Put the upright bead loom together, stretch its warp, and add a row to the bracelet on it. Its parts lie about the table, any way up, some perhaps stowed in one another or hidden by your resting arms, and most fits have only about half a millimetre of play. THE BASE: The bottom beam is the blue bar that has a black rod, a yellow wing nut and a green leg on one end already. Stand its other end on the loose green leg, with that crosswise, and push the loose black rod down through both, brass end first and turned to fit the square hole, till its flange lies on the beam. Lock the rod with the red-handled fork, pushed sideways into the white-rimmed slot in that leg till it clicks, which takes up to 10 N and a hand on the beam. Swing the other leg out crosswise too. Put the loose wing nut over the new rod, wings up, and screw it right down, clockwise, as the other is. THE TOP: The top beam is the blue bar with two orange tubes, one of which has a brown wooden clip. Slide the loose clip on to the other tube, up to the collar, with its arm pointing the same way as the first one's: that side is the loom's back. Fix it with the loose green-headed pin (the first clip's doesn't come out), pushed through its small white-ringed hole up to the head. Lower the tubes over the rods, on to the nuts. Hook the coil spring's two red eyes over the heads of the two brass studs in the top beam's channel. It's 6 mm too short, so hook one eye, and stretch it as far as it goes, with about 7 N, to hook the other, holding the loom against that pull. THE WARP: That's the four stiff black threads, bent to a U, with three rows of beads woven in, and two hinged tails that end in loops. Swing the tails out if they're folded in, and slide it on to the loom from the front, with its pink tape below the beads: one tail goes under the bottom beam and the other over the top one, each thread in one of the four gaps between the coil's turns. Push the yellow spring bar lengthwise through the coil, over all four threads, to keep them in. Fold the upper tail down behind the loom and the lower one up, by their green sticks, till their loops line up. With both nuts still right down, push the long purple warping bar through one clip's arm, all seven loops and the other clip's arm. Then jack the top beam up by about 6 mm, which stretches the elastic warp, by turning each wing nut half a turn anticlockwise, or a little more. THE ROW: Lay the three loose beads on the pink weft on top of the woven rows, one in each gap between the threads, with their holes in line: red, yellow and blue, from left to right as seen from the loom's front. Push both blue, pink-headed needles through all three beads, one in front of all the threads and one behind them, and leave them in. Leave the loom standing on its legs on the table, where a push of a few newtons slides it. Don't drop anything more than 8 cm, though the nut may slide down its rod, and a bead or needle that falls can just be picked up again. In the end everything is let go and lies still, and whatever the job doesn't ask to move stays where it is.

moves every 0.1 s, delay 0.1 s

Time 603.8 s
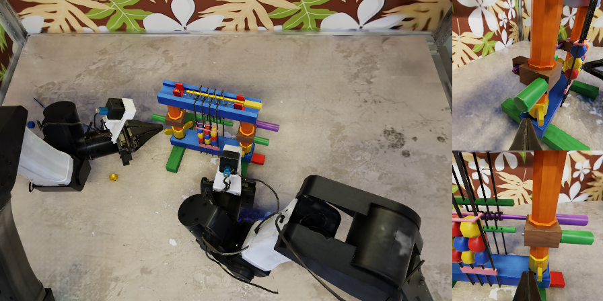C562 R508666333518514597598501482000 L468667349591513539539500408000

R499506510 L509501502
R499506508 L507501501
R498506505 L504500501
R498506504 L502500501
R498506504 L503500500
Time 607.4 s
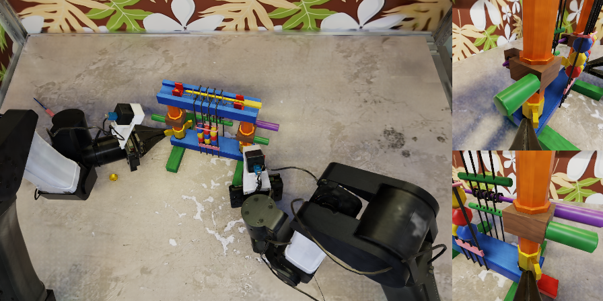C562 R513670334483518597598498518000 L471669347589516543544498410000

R506486501502498503500 L504490494
R504486500502500503500 L503491495
R504487500503501503500 L501494498
R505487500503501503500 L500498498
R505488500502501503500
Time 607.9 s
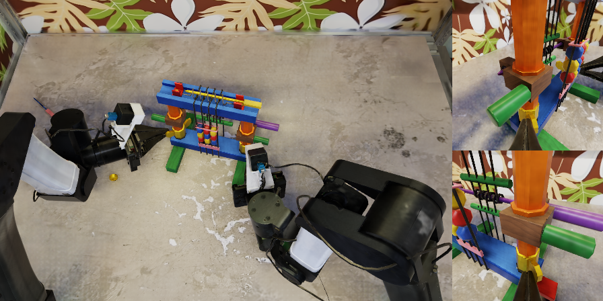C562 R514670334480518596598498521000 L471667346589515543544500410000

R504489500502501502500
R503491501502501502500
R502497500
R502501500
R502502500
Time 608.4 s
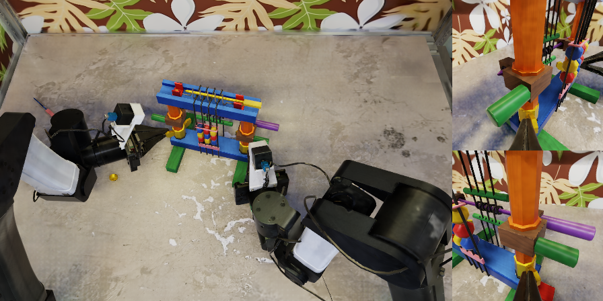C562 R514666334479516597598500521000 L471667346589515543544500410000

R501502500
R501502500
R501502500
R501502500
R501502500
R501502500
R501502500
R501502500
R501502500
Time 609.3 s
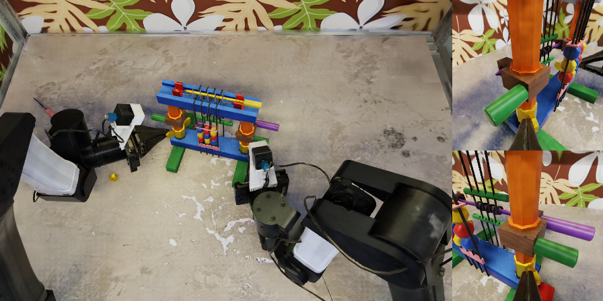C562 R515666334479515597598500521000 L472667345589515542543500410000

R501502500
R501502500
R501502500
R501502500
R501502500
R500502499499502500500
R499503499499504500500
R500503499499503499500 L501500500499498500500
R500503500
R500503501498498500500 L501500499500497501500
R500503501498495500500 L501499500501496501500
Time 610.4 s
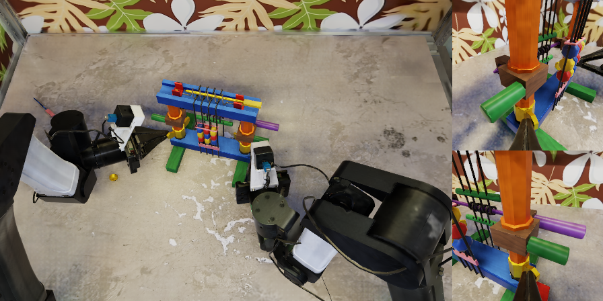C562 R516666334483515597599500517000 L472667345589515542543498410000

R499502501498492500500 L502498500501496501500
R498501501498491500500 L503497501501496501500
R495498501499489501500 L504497502501496501500
R492495500500488501500 L504497502501496501500
R492493500501487502500 L504497502501496501500
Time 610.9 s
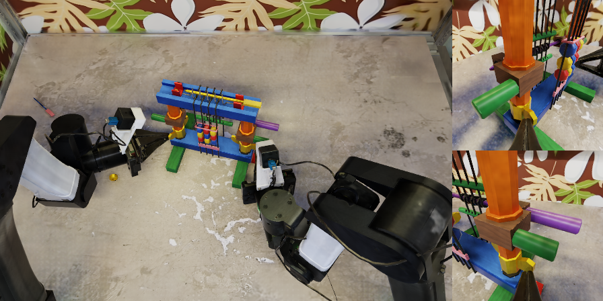C562 R519669335480518596598498520000 L472667343588517544545498411000

R490492500501487502500 L503497502501495501500
R488490500501486503500 L504497502502495501500
R486490499501485503500 L504497502502496501500
R487489499501485503500 L504497502502496501500
R487487499502485503500 L504497502501496501500
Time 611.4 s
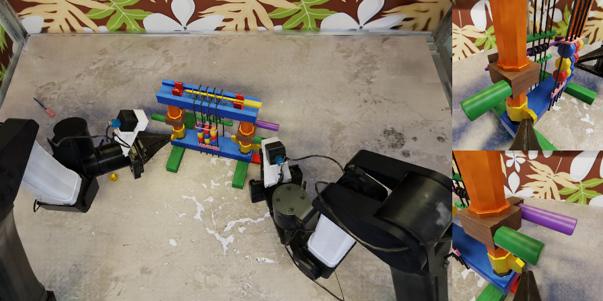C562 R521670337474520595596497527000 L473667343587517547548498412000

R486486499502485504500 L504497502501495501500
R485485499503485504500 L505497502501495501500
R485484499503485504500 L505496502501496501500
R485484499503485504500 L505496503501496501500
R486485499502485503500 L504496503501496501500
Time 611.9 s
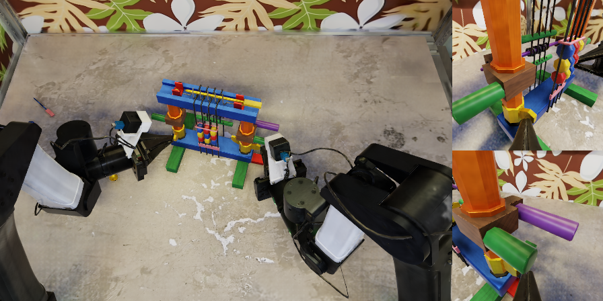C562 R522670338466521592594498535000 L474667342585519549551498414000

R486485499502485503500 L504497503501495501500
R485485498502484503500 L504497503501495501500
R485487498502484503500 L505497504501494501500
R485489497501483502500 L505497504502493501500
R485488497501482502500 L504496504502492501500
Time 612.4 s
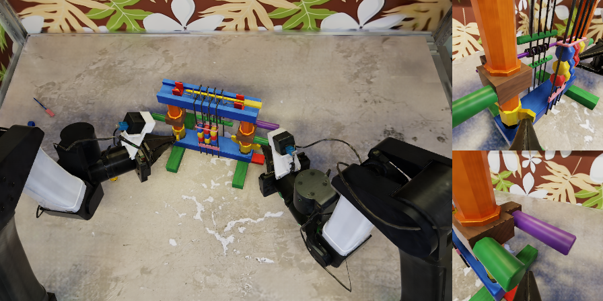C562 R522669340458520588590499543000 L476667341583520552553498415000

R485488496502484502500 L502496505502493500500
R484489494502487502500 L501495506502494500500
R484490493502489502500 L499495507503495500500
R485490494502491502500 L499495507503496500500
R486489495501492502500 L499494507503496500500
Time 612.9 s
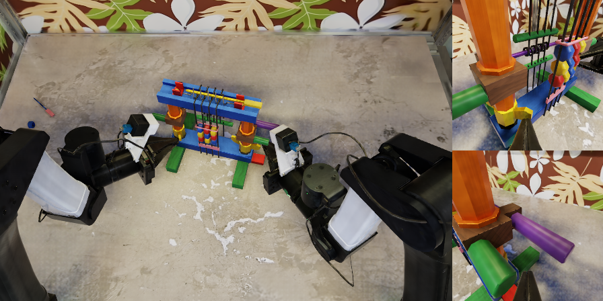C562 R522669341452520585587499550000 L477668341581521555556497417000

R487489495501493502500 L499495506502497500500
R488490496501494502500 L500496505502498500500
R491494497501495501500 L500497503
R494499497500497501500 L500497503
R496500499 L500498502
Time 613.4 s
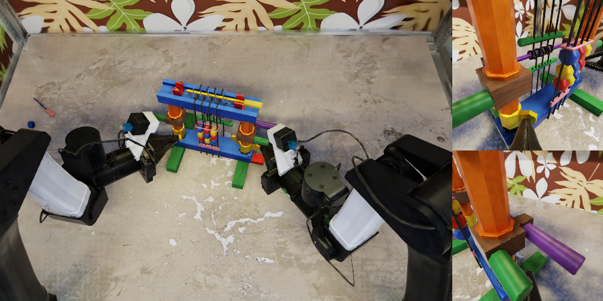C562 R520666340447518583584500554000 L476667342579520557559499419000

R496500499
R496500499
R497500499
R498500499
hold
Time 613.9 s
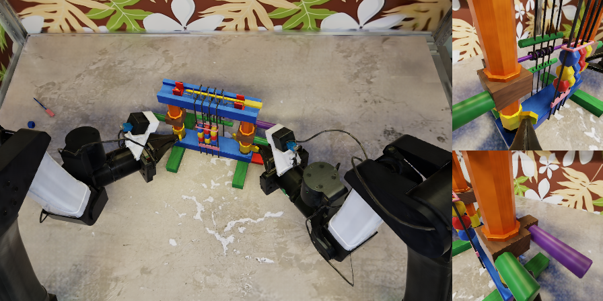C562 R518666339446518582583500555000 L476667342579520558559499419000

hold
hold
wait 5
R505499497499498499500
R508499493499496499500
R511498488498494498500
